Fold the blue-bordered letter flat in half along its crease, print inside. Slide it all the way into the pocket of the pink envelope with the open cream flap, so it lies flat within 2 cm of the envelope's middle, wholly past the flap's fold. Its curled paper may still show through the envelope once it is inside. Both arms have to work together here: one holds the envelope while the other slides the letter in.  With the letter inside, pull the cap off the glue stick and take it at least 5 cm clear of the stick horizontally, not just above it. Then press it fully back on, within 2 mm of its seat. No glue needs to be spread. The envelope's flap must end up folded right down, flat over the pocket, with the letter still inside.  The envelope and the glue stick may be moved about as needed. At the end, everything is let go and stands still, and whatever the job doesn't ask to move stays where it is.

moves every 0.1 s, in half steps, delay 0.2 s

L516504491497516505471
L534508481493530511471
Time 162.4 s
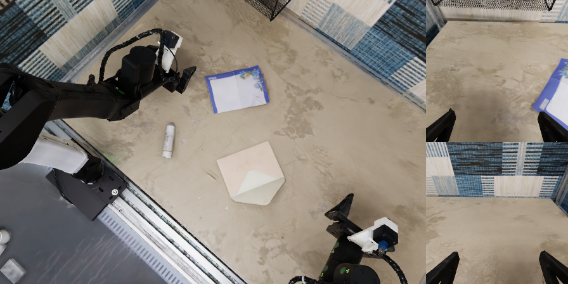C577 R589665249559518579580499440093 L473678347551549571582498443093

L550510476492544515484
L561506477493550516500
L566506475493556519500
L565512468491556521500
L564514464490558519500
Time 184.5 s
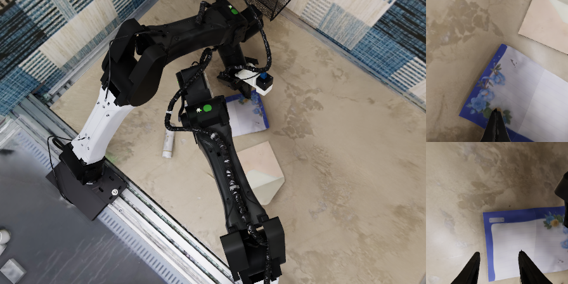C577 R495681311511591540596480520045 L522685325542576450430492429000

R500506482492498497500 L510496505502500493500
R498504488495498497500
R499504496
hold
hold
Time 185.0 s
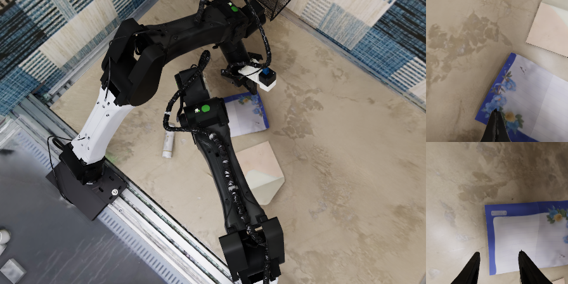C577 R494682309512593536595479522045 L525683326546574451430497429000

L496502498
R503498503 L496502498
L496502498
L496502498
L496502498
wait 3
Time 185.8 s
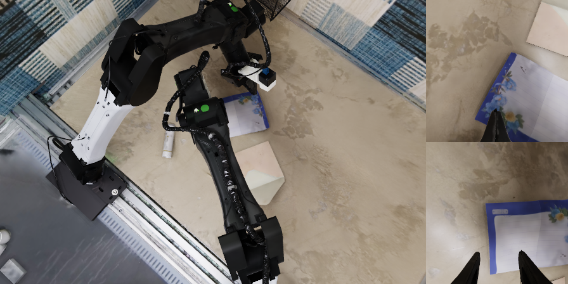C577 R494683308512593535595479523045 L524684326546574451430497429000

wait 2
R501520502 L498516501
R500536500 L497530503
R502548499 L495538504
R503550495 L498536507
R502536499 L501532507
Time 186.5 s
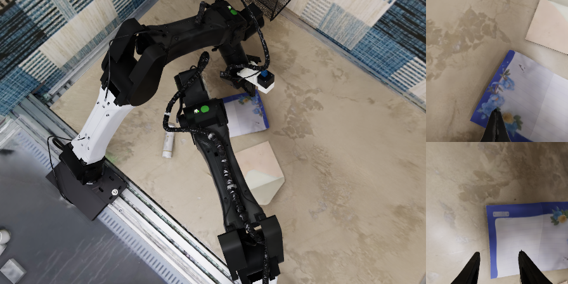C577 R494686308512593535595479523045 L523687326546574451430496429000

R503530500 L500532506
R503528500 L498532504
R503524497 L497530503
R503528495 L497530505
R505532493 L495534504
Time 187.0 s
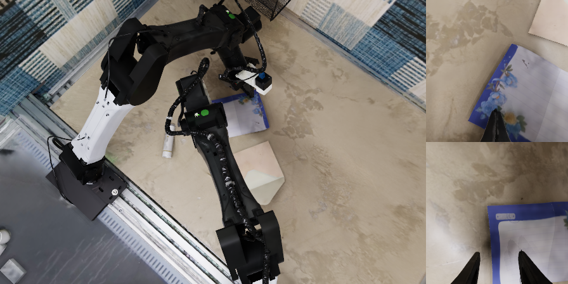C577 R494690309511592537595479522045 L523689326547574452430498429000

R506530492 L494534502
R506526492 L496538501
R505522493 L496540501
R503520492 L496536501
R503520492 L494532500
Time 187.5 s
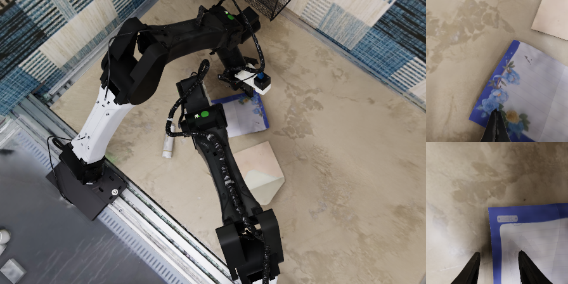C577 R494691309511592537595479522045 L523691327547574452430499429000

R503520492 L494526500
R503518492 L496526498
R503512495 L496524498
R503510495 L496524498
R503510495 L496522498
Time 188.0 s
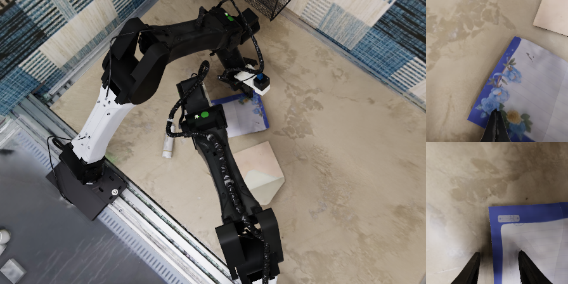C577 R494692309511592537595479522045 L523693327547574452430499429000

R502510493 L496516498
R503510495 L496516498
R503510495 L496514498
R503510495 L496514498
R502510493 L496512498
